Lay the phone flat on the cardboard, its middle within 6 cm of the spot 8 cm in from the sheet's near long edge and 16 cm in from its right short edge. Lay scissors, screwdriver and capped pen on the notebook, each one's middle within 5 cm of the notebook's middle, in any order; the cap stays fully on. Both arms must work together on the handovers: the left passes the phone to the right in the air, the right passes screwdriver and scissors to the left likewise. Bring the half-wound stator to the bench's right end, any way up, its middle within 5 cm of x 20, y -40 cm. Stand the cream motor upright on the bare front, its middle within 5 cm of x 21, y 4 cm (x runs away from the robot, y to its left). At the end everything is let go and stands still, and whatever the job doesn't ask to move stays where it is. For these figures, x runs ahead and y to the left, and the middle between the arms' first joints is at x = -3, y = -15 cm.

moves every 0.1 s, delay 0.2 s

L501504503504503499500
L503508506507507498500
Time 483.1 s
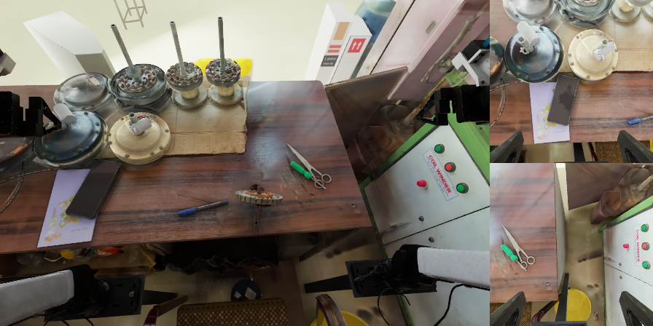C559 R609592335499590544600499504094 L404591323498588547600500505095

L501523503509510499500
L499532500511511500500
L496545495513513501500
L494550496514514501500
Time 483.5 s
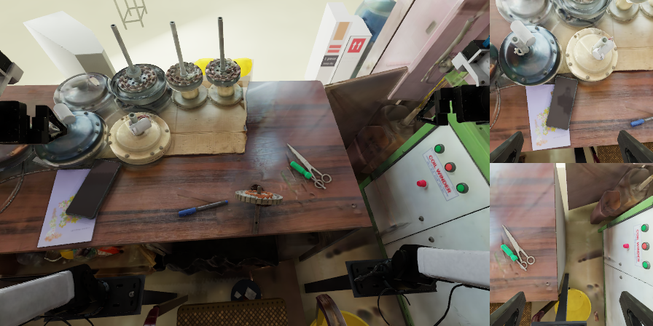C559 R609592335499590544600499504094 L403600322501587549600498500095

L492552497515514502500
L492551499516515503500
L491551499516515503500
L491551498516515504500
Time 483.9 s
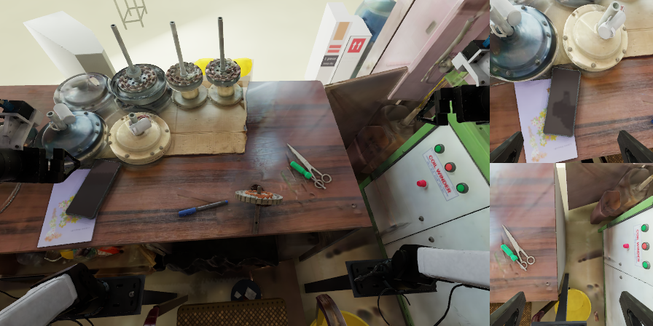C559 R609592335499590544600499504094 L400622316507584553600497492095

L492547498514513503500
L493545498511511502500
L495529500509508501500
L497520500506506500500
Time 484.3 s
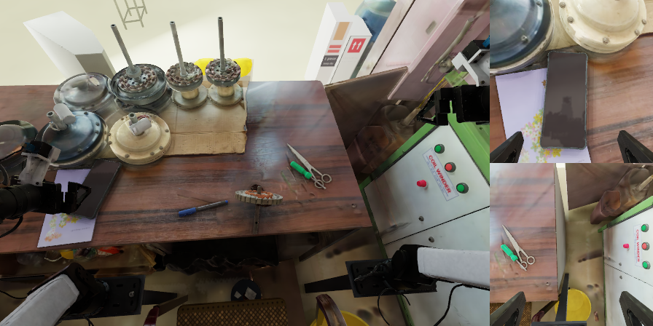C559 R609592335499590544600499504094 L397642311511581558599498485095

L500506502505504500500
L502500503504504500500
L503499501502502499500
L502499498499500499500
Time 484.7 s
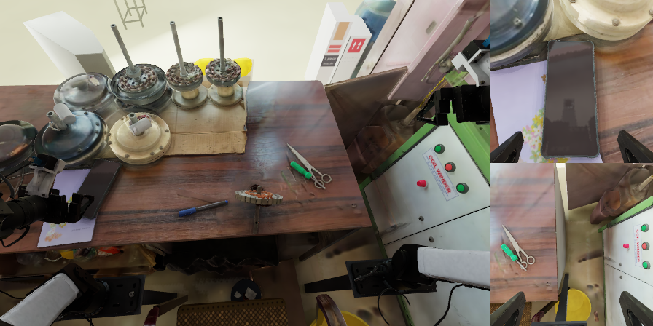C559 R609592335499590544600499504094 L395647311511579560598500482095

L503500498
L503500498
L503499498
L503499498
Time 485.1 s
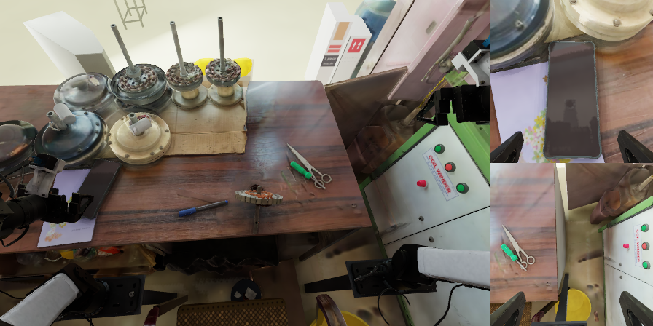C559 R609592335499590544600499504094 L395647311510579560598501482095

L503499498
L503499499
L503499499
L504499499
L503499499
L503499498
L503499498
L503499499
L504499499
L511504497499502495500
L519510496499503491500
L514517500501503493500
L509523506503503496500
L504524508504502498500
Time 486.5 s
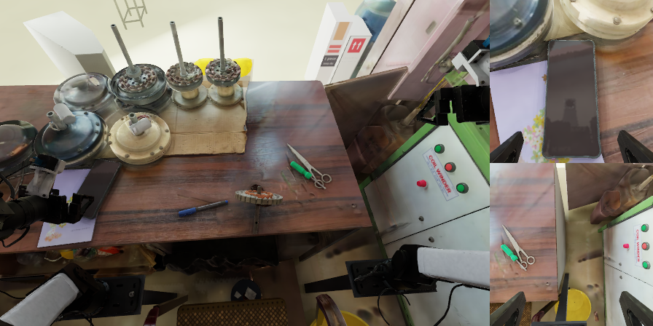C559 R609592335499590544600499504094 L397649310512580559598499481095

L503521508504502499500
L503516506504502499500
L504514505503502498500
L505511503503501498500
